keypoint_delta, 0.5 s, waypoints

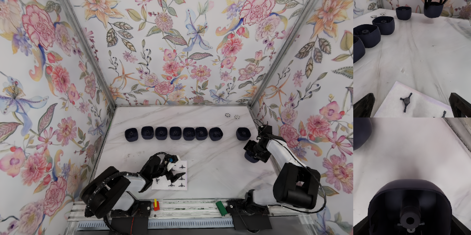R 467 825 399, 17 97 19, 74 1 -67, 84. L 18 825 327, 86 36 37, 40 -1 -92, 96. Camera 910, 0 77 64, 100 0 0

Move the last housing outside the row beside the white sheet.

R412503482434502421464501599 L500500501502499495498500503
